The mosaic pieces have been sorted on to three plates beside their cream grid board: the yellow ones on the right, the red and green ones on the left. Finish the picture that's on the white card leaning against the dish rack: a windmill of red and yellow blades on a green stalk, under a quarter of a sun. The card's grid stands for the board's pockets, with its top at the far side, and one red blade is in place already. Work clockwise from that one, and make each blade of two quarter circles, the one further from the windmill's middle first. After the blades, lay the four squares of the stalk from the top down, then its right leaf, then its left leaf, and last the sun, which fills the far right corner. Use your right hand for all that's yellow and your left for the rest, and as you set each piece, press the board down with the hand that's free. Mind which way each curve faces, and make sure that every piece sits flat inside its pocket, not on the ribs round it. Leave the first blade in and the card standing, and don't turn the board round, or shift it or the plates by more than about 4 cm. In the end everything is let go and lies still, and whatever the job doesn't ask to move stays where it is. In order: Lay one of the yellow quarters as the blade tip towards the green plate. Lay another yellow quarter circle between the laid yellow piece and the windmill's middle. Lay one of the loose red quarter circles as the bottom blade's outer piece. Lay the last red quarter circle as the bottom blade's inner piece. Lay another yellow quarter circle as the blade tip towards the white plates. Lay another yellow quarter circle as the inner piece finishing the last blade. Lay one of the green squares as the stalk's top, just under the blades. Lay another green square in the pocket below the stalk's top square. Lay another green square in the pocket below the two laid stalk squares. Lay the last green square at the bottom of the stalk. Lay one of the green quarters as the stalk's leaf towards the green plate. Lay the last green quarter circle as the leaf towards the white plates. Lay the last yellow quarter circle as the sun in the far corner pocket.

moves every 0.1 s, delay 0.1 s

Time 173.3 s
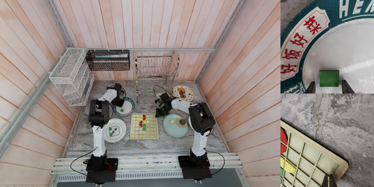C552 R535721361455589497583543534002 L456723386503599512595500470025

R516523491496501489500 L500503498500500500489
R517523491495501489500 L500503498499500500491
R517523491495501489500 L500503498499500500491
R516523491496501489500 L500503498499500500491
R515523491496501489500 L500494498
R515523491496501489500 L500486498
R516523491496501489500 L503473494
R516523491496501489500 L506460492
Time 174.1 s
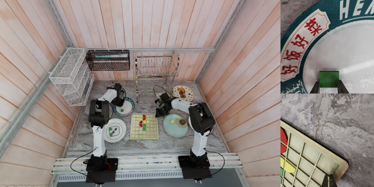C552 R535721361455589497583543534002 L455723386503599511595500470023

R516523491496501489500 L517451482498498499490
R516523491496501489500 L528444473497496498490
R516523491496501489500 L542445458496494497490
R516523491495501489500 L551449448496493497490
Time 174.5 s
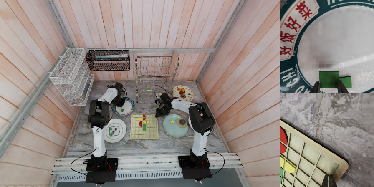C552 R535721361455589497583543534002 L461715380503600505596499471023

R517523491495501489500 L554459439495491496490
R516523491496501489500 L554470433492490496490
R515523492496501489500 L553479432491488496490
R515523492496501489500 L553482434491488496490
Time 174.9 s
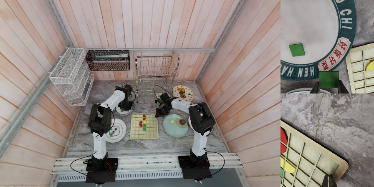C552 R535721361455589497583543534002 L479708362504600499597496475023

R516523492496501489500 L552485434492487496490
R516523492496501489500 L552485435492487496490
R516523492496501489500 L549489439492486496490
R516523491496501489500 L547492443492486496490
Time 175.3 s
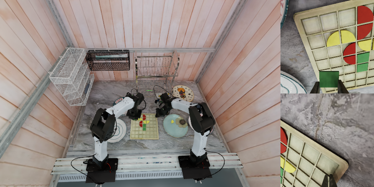C552 R535721361455589497583543534002 L496708342505599491598493481023

R516523491496501489500 L540498450493486497490
R516523491496501489500 L537501456493487497490
R516523491496501489500 L528506468494488496490
R516523491496501489500 L522512477495489496490
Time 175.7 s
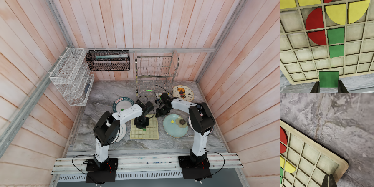C552 R535721361455589497583543534002 L508712328507598484599491490023

R516523491496501489500 L513515486496492497490
R516523491495501489500 L509515492498494498490
R516523491495501489500 L507508496499496498490
R516523491496501489500 L506502496
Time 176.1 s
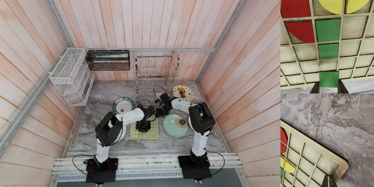C552 R535721361455589497583543534002 L510718325510598483599490497023

R515523492496501489500 L506497496
R515523491496501489500 L504496495
R516523491496501489500 L503496494
R516523491496501489500 L502496493
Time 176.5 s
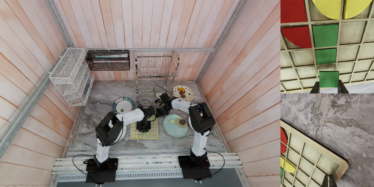C552 R535721361455589497583543534002 L511718326511598484599488498023

R516523491496501489500 L501496494
R516523491496501489500 L500496495
R516523491496501489500 L499496497
R516523491496501489500 L499496499
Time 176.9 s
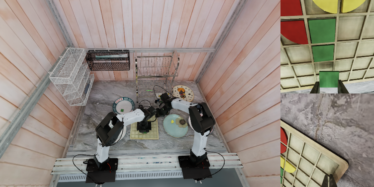C552 R535721361455589497583543534002 L511718325511598482599488498023

R516523491496501489500 L500496500
R517523491495501489500 L501497501
R517523491495501489500 L501497501
R516523491496501489500 L502497502
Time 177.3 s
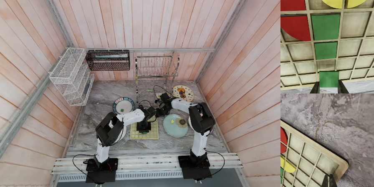C552 R535721361455589497583543534002 L511718324511598481599489498023

R515523491496501489500 L502497502
R515523491496501489500 L502497502
R516523491496501489500 L502497502
R516523491496501489500 L502497502
R516523491496501489500 L501497501
R516523491496501489500 L501498501
R516523491496501489500
R516523491495501489500
R516523491495501489500
R516523491496501489500
R516523492496501489500
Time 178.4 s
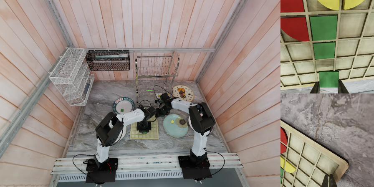C552 R535721361455589497583543534002 L511718324511598482599488498023

R516523492496501489500
R516523491496501489500
R515523491496501489500
R516523491496501489500 L500503500
R516523491496501489500 L500507500
R516523491496501489500 L500509500
R516523491496501489500 L500511500
R516523491496501489500 L499513499
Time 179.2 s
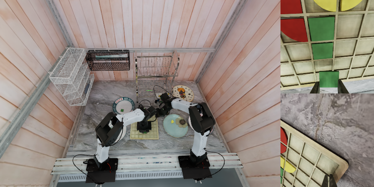C552 R535721361455589497583543534002 L512718325512598483599487498023

R516523491495501489500 L497515498
R516523491495501489500 L496514497
R516523491496501489500 L496513497498500503490
R516523492496501489500 L496512497498500503490
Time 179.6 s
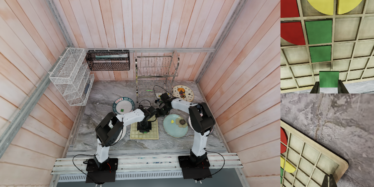C552 R535721361455589497583543534002 L512718325513598484599487498023

R515523492496501489500 L496512497498500503490
R516523491496501489500 L496512497498500503490
R516523491496501489500 L496512497498500502490
R516523492496501489500 L496511497498500502490
R516523491496501489500 L497508498
R516523491496501489500 L499504500
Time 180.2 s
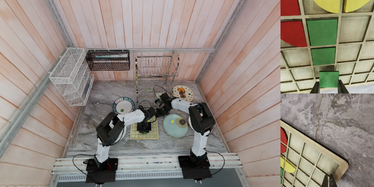C552 R535721361455589497583543534002 L511721324511598482599489498023

R516523491496501489500
R516523491496501489500
R516523491496501489500
R516523491496501489500
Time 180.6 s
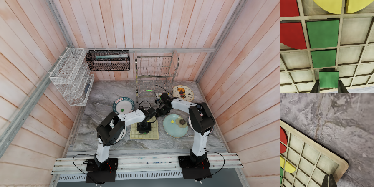C552 R535721361455589497583543534002 L512721324511598482599488498023

R516523491495501489500 L497500502
R516523490495501489500 L495499504
R516523491496501489500 L494499505
R516523491496501489500 L492499507
R516523491496501489500 L493499506
R516523491496501489500 L495499503
R516523491496501489500 L496500502
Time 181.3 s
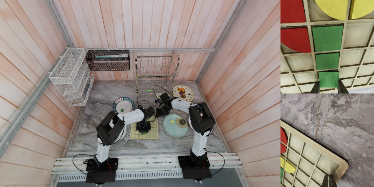C552 R535721361455589497583543534002 L511721326512598481599487498023

R516523491496501489500 L496500502
R516523491496501489500 L496500502
R516523491495501489500 L496500502
R516523491495501489500 L496499502
R516523491496501489500 L496499502
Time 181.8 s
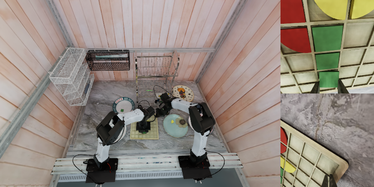C552 R535721361455589497583543534002 L511721326512597481599487498023

R515523491496501489500 L497500502
R515523491496501489500 L498500502
R516523491496501489500
R516523491496501489500
R516523491496501489500
R516523491496501489500
R517523491496501489500
R517523491495501489500 L499500501501499501514
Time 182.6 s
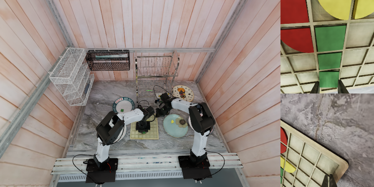C552 R535721361455589497583543534002 L510721326512597480599487498023

R516523491495501489500 L499500501501499501511
R516523491496501489500 L499500501500499501508
R515523491496501489500 L503499497
R515523491496501489500 L504499495
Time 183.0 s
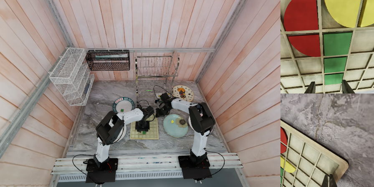C552 R535721361455589497583543534002 L509721327510598483599490498035

R516523491496501489500 L504499495
R516523491496501489500 L504499496
R516523491496501489500 L504499496
R516523491496501489500 L503499497
R516523491496501489500 L503499498
R516523491496501489500 L502499500
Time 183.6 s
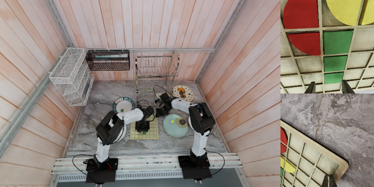C552 R535721361455589497583543534002 L509721327510598481599489499035

R516523491495501489500 L502499500
R517523491495501489500 L502499501
R516523491496501489500 L502499501
R515523491496501489500 L502499501
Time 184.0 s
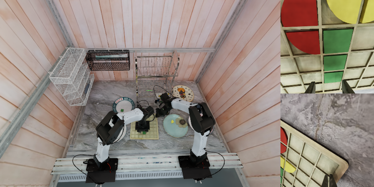C552 R535721361455589497583543534002 L509721326511598481599489499035

R515523491496501489500
R516523492496501489500
R516523492496501489500
R516523491496501489500
R516523491496501489500 L500491501
R516523491496501489500 L499482501
R516523491496501489500 L494472506502501500500
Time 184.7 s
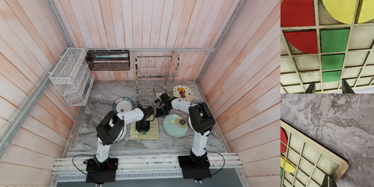C552 R535721361455589497583543534002 L510720327511598481599489499035

R516523491496501489500 L487464511503501501500
R517523491495501489500 L472464524506502501500
R517523491495501489500 L459465537509503501500
R516523491496501489500 L444474550512504502500
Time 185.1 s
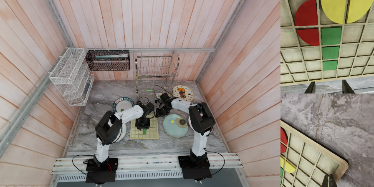C552 R535721361455589497583543534002 L506712332511598483599489499035

R515523491496501490500 L438481555513506504500
R515523491496501489500 L436488558514508504500
R516523491496501489500 L437491560514510504500
R516523490495501489500 L440496560514510504500
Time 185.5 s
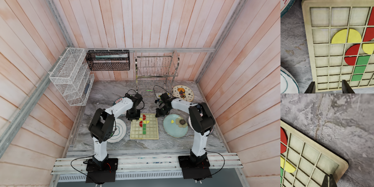C552 R535721361455589497583543534002 L486709349508599492600492498035

R516523491496501489500 L444501560514511504500
R516523491496501489500 L451510554513511505500
R516523491496501489500 L456515549512510505500
R516523491496501489500 L465518541512509505500
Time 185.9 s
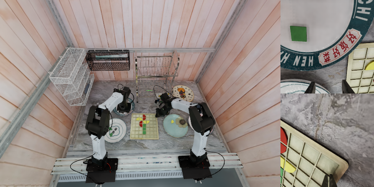C552 R535721361455589497583543534002 L469711364504600501600496492035

R516523491496501489500 L472520537513508504500
R516523491495501489500 L482520528511507503500
R516523491495501489500 L488523518508505502500
R516523490496501489500 L492518511505504502500
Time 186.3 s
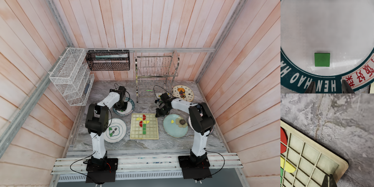C552 R535721361455589497583543534002 L464717372503600508599498487035

R515523491496501489500 L493512508504502502500
R515523491496501489500 L493505507504501502500
R516523491496501489500 L493504505503501502500
R516523491496501489500 L493504503
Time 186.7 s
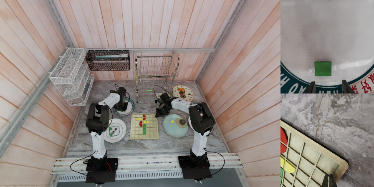C552 R535721361455589497583543534002 L464718373503599510599499485035

R516523491496501489500 L493504502
R516523491496501489500 L493503502
R517523491496501489500 L495502502
R517523491495501489500 L498500502
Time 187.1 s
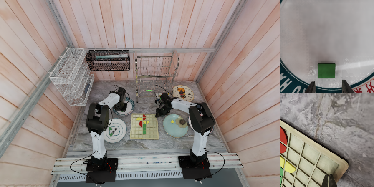C552 R535721361455589497583543534002 L462720373501599511599501485035

R516523491495501489500
R516523490496501489500
R515523491496501489500
R515523491496501489500
R516523491496501489500 L500503499
R516523491496501489500 L500506499
R516523491496501489500 L500508499
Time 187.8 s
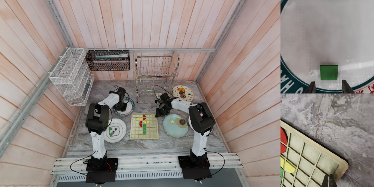C552 R535721361455589497583543534002 L462720373501599511599501485035

R516523491496501489500 L500508500
R517523491495501489500 L501508501
R517523491495501489500 L501509501
R516523491496501489500 L501508501
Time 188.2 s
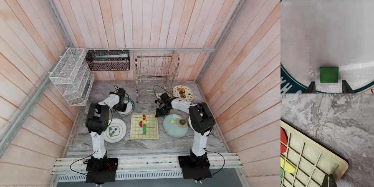C552 R535721361455589497583543534002 L462722373501599512599501485035

R515523491496501489500 L500506500
R515523491496501489500 L500504500
R516523491496501489500 L500504500
R516523491496501489500 L500504499
